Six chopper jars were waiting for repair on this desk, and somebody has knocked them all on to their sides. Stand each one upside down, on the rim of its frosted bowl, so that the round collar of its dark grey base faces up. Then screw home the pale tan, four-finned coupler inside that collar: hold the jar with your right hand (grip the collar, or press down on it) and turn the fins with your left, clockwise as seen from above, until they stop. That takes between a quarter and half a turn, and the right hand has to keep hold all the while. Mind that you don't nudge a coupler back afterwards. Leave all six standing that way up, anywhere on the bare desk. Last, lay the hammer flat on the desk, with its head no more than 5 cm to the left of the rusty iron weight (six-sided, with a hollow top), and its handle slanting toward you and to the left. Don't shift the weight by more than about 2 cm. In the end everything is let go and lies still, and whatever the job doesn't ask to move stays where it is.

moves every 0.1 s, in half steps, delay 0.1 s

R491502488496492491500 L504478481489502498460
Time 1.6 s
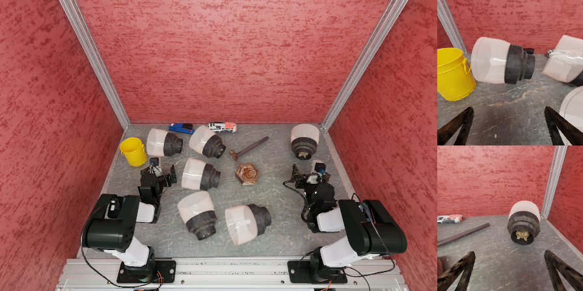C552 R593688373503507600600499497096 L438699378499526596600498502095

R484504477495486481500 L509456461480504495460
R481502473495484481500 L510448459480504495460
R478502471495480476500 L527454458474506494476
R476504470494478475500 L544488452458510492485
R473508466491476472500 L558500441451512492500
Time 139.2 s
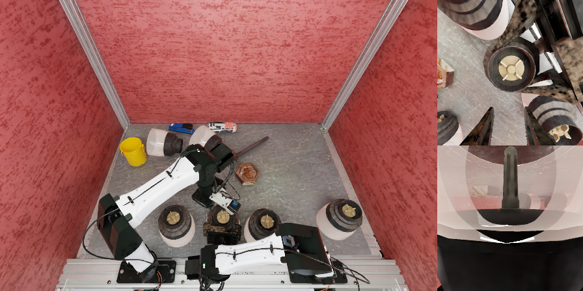C552 R507687319509527596400505508076 L496677325516598491445502417050

R499510497 L484474539504444470535
R499510497 L490474541505442468515
R500508500498500499520 L500472539506442469508
R500506500498502499521 L506468541506440469500
R500498500498502499516 L520466542506440469500
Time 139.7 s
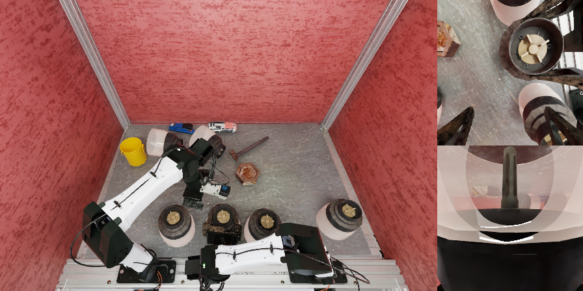C552 R507687319509527596400504508086 L489679332526597498475505403094

R498486499 L526466543505438471500
R497462485496492500500 L531466541505438471500
R495440469495484501500 L536464542505436471500
R503412467492486507500 L536466542504436473500
R510392467487488514500 L535466543506438474500
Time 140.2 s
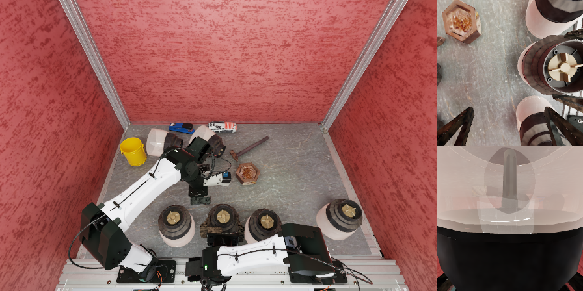C552 R507685317505528596400504505095 L492680339533594508509505401094

R514412480488494509500 L529466538507450476500
R528432500483508513500 L529472538506450478500
R540452512477518519500 L529474542506446478500
R552460521473528526500 L530478548505440475500
R560458528470534536500 L529482554505438475500
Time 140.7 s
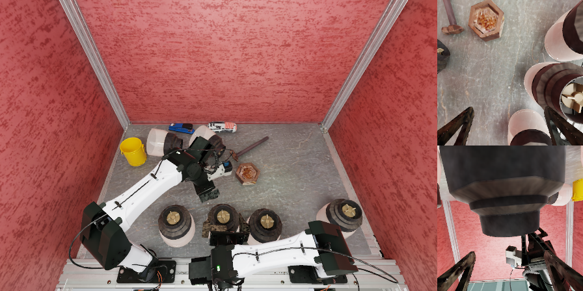C552 R509674315502534594400494504095 L495680344536592517538503407094

R565458528470538540500 L529484558505436475500
R565462524471538541500 L530484559506436474500
R568466519472540539500 L530482559506434474500
R569470517472540539500 L528480560506434474500
R570474515474542540500 L529478561507434472500
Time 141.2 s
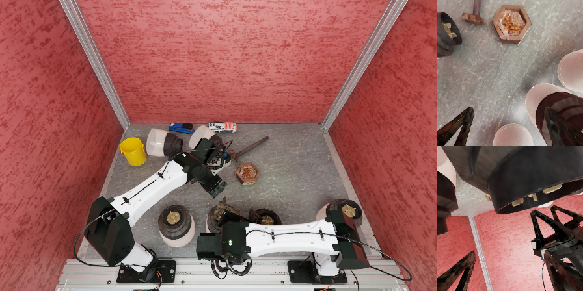C552 R520670322514548586407476529095 L497684350534590527567498425094

R571476514474544540500 L529476561507434472500
R569480512475544539500 L529476561507434472500
R567484511475546539500 L531474562507434472500
R563486511478546538500 L530470564509434473500
R561488510480546539500 L532462568512434472500
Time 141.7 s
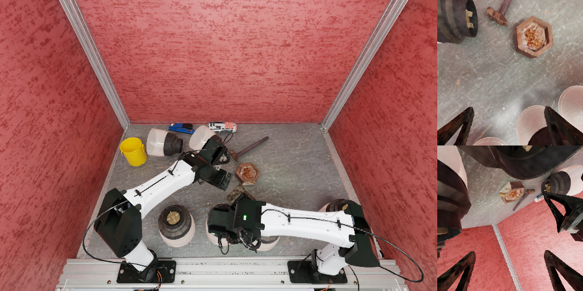C552 R532669328525562575425463555095 L500689357528589535588491453094

R558490508480546539500 L533454570514434469500
R555492509481548540500 L532454572514434469500
R553494505482548538500 L529456573514434469500
R549496503483548537500 L528458572513434470500
R547496499483548537500 L526458571513434470500
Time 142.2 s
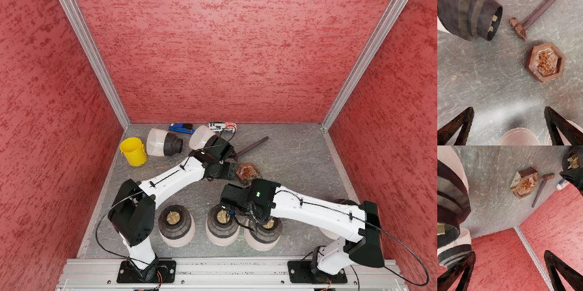C552 R543671333533573560453457577095 L503692365521588543598484486094

R545496498485550538500 L521460570512434472500
R544494496485550538500 L517460570512434472500
R541494494487550539500 L514462568511434474500
R537494492487550539500 L506464566508434475500
R531494490487550539500 L499466564508432475500
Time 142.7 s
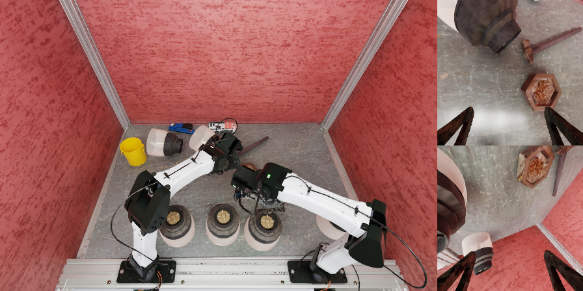C552 R552673336536582544486458590095 L507694375513586549595475520094

R528496488488550537500 L492468565507432476500
R523496488488552537500 L486470564507432476500
R517494487489552535500 L479470564507436476500
R512494488489552535500 L475470559506438478500
R503490488493538528500 L479468543507454483500
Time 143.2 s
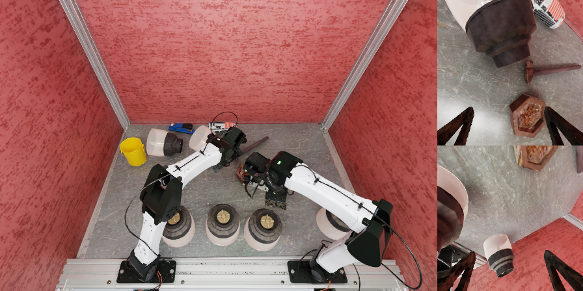C552 R558676337534590527522464591095 L508695385504586550580467550094

R499492490493538528500 L484468539508460486500
R496494491491538527500 L484470535508464486500
R496494491493536524500 L487468534510470487500
R494494494491536523500 L484472535509472489500
R491496492491534523500 L485472533509474492500
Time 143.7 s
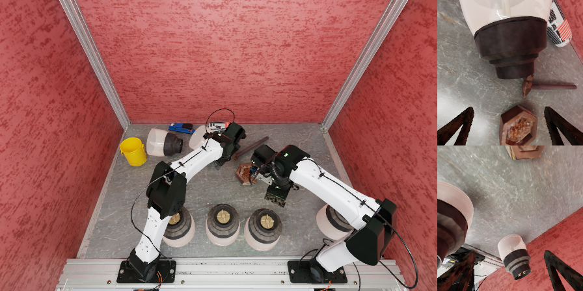C552 R561677338528594518545470584095 L506696390499587550568464564094

R491496495491536523500 L490470533511476490500
R490492494493528519500 L491470527509480492500
R486490492495518516500 L489470526509482492500
R486488492496510511500 L490472529511484493500
R488486493497506510500 L491472527510486494500
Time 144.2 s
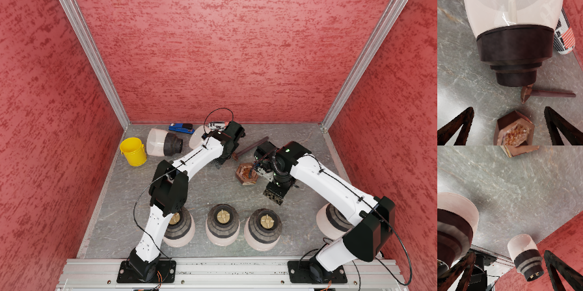C552 R561679338524596512559476577095 L506698392497587549562463569094

R490486494497506510500 L492472525510486494500
R490484494498506508500 L496466523510488494500
R491488495498504508500 L495464520512488495500
R497494494 L493462519512490495500
R500498496 L493462519512490495500
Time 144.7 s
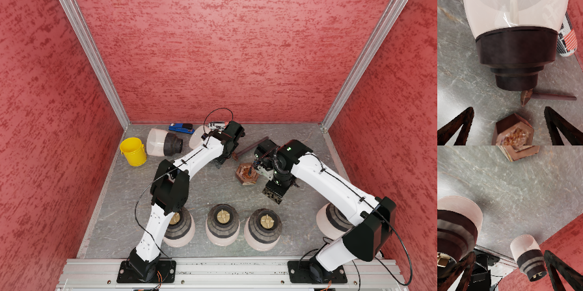C552 R559677338521597510562479576095 L505699393496587549561463570094

L494466518510492494500
L495472513507494495500
L497482505505496496500
L499486502
L503488499
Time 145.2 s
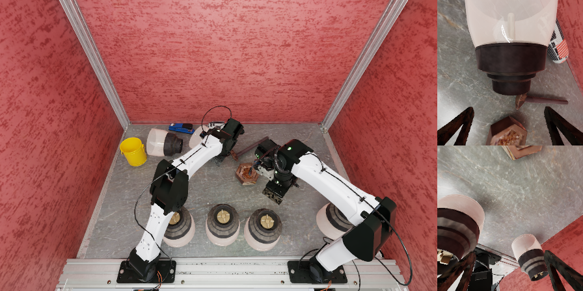C552 R559677337520598509562480576095 L504696395496586551557460572094

L503488499
L503488499
L503488499
L503488499
L503492499
hold
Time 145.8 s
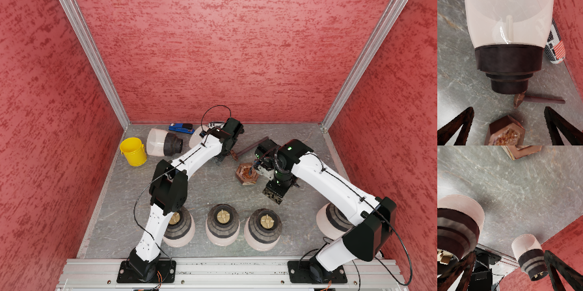C552 R559677337520598509562480576095 L504695396496585553557458571094

L501504498
L501506498
L501506498
L501506498
L501506498
L501506498
L501506498
L501506498
L496528514
L492548530
L490560541499498502500
L487572546
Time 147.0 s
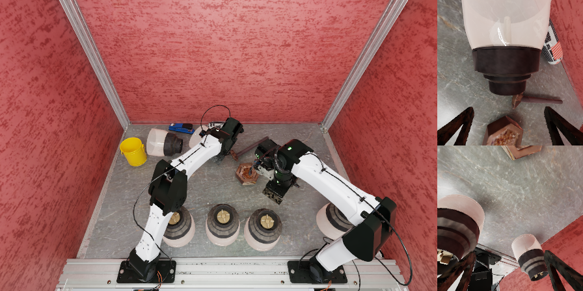C552 R559677337520598509562480576095 L504695397497584554556456571094

L493578540
L499566534
L503548530
L506538529
L505534526
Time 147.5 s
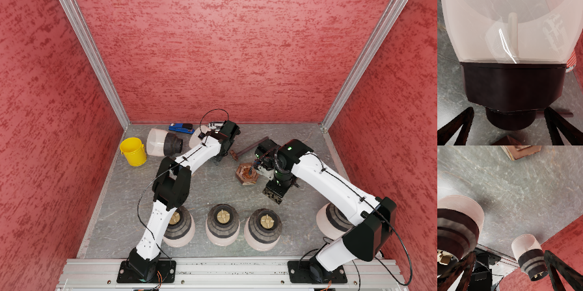C552 R559677337520597509562480576095 L502705402495585553555458572094

L503534523
L502532520
L501530519
L500528516
L502526513
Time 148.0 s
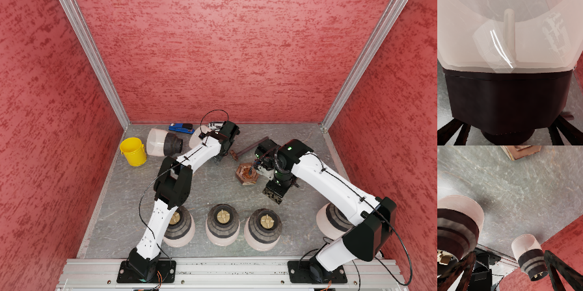C552 R559677337520597509562480576095 L502707404496584553555458572094

L500524512497502501493
L501524510497502501493
L501524510
L500522507
L500512504
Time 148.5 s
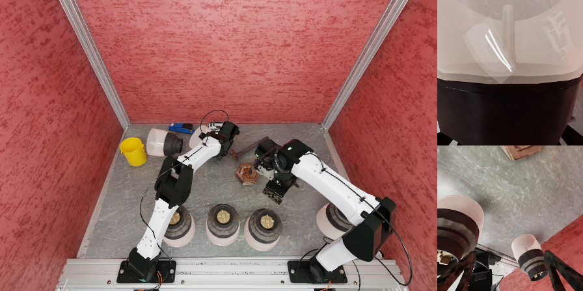C552 R559677337520597509562480576095 L502709406496585553555458572088

hold
L502496501500502500470
L500500500500500500470
L500502500500500500483
L500500500500500500483
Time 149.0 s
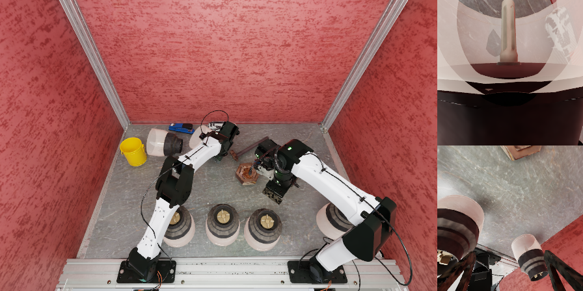C552 R559677337520597509562480576095 L503710406496585552556459572077

L500500500500500500483
hold
L500496500
L500488500
L500480500
L498456499
L498432499
L498434499
L497440505509498501490
L495456504509498501490
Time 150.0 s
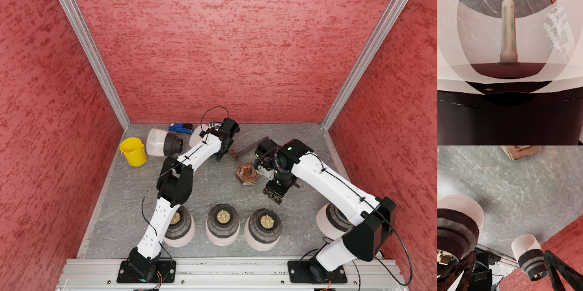C552 R559677337520597509562480576095 L503706405497587549557461573077

L495462504508498502490
L498460508509498501490
L499460509512498500490
L500460512512498500490
L500464512512498500490
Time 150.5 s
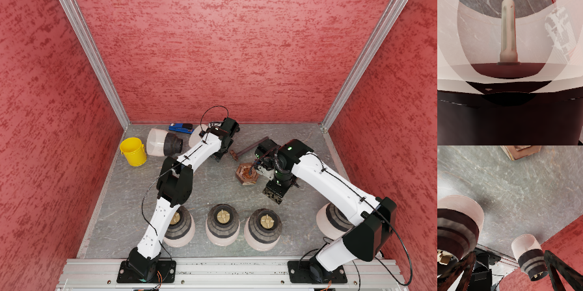C552 R559677337520597509562480576095 L502706404496588548557462573077

L500464512512498500490
L501466510510498499490
L502470508508498498490
L501472505506500497490
L502478504506500497490
